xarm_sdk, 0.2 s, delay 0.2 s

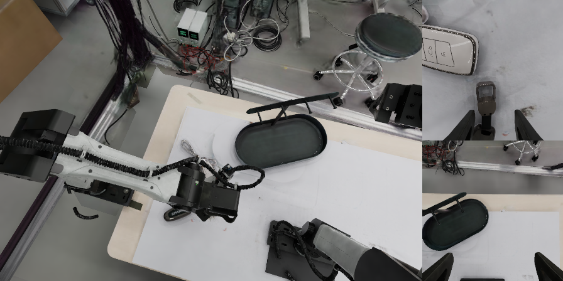R 271 -353 303, 46 0 -89, 0 -100 0, 94. L 35 -10 30, 7 -8 -99, -52 -85 3, 45. Camera -32 -50 704, 35 9 -93, 26 -96 0
right.set_servo_cartesian([271.3, -352.8, 303.0, 179.9, -27.1, 0.2])
right.set_gripper_position(850)
left.set_servo_cartesian([35.2, -9.7, 30.4, 178.0, -6.1, -31.0])
left.set_gripper_position(403)

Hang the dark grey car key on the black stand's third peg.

left.set_servo_cartesian([40.1, -4.2, 15.1, 180.3, -4.8, -31.2])
left.set_gripper_position(397)
